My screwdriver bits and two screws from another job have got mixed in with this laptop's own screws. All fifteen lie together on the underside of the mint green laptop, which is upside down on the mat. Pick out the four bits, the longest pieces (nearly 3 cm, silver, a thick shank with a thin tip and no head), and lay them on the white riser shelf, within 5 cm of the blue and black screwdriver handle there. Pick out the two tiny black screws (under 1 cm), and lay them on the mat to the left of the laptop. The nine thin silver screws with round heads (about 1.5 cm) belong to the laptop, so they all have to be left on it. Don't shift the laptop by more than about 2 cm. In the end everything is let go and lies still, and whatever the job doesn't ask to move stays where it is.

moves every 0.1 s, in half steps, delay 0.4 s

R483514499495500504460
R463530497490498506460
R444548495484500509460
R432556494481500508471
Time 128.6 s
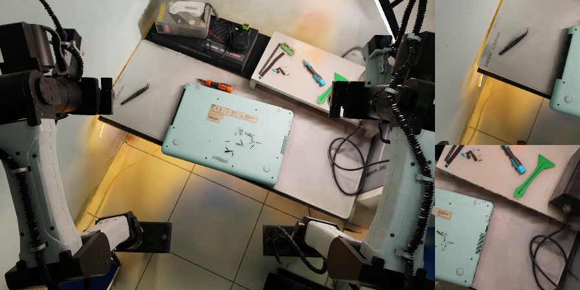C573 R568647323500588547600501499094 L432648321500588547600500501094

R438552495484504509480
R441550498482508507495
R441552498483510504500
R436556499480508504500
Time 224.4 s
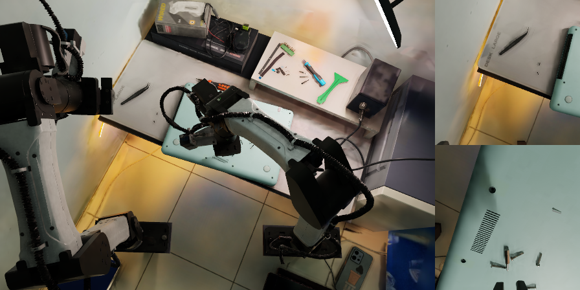C573 R503706314502600498485502599009 L432648321500588547600500501094

R499488498
R500494500
hold
hold
hold
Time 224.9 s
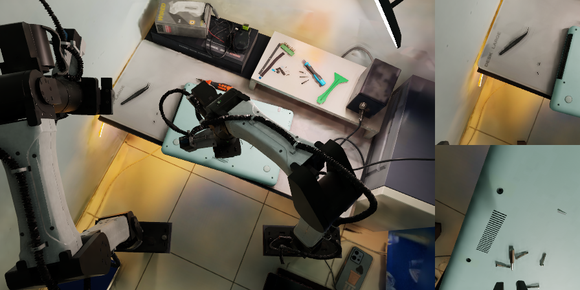C573 R503705312501600499483501599009 L432648321500588547600500501094

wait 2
R500516500
R500532500
R500542500
R497540505502498499500
R494536508
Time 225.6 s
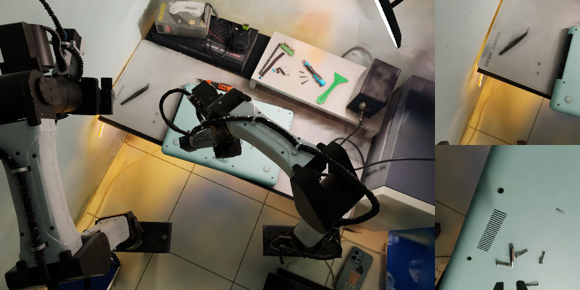C573 R503705312501600500483500599009 L432648321500588547600500501094

R494536508
R498536504
R500538503
R500538503
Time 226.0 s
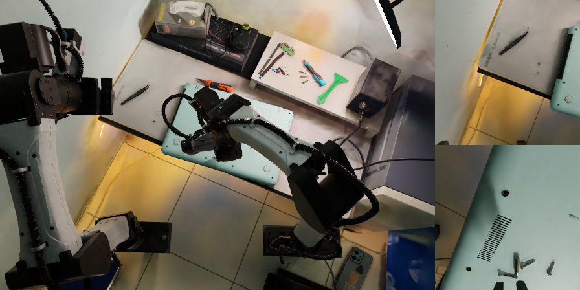C573 R504709312500600500483500599009 L432648321500588547600500501094

R501540502
R501538502
R501532502
R501526502
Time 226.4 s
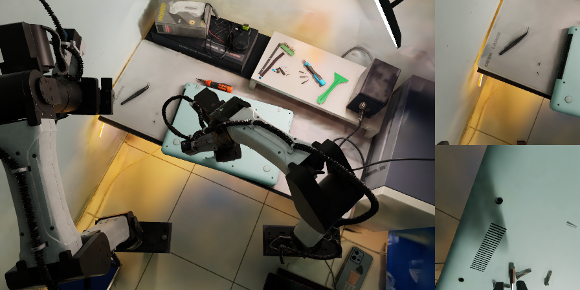C573 R503712312499600501482498598009 L432648321500588547600500501094

R502522499
R503522497496500495500
R503522497496500495500
R503522497496500495500
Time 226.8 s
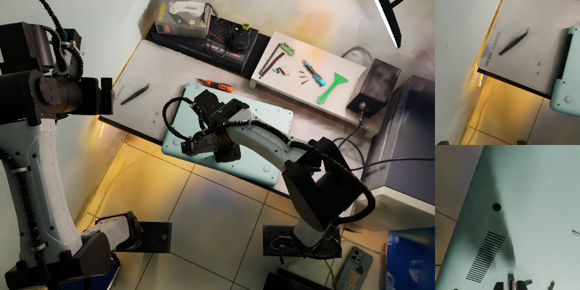C573 R503714312499600502482498598009 L432648321500588547600500501094

R502518499496500495500
R503512500
R503504500
hold
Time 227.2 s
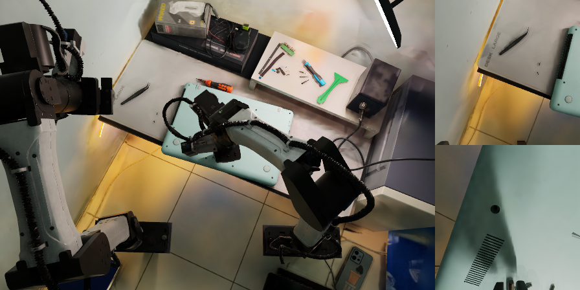C573 R503715312499600501482498598009 L432648321500588547600500501094

R501500502500500500491
R501500502500500500491
R502498499
hold
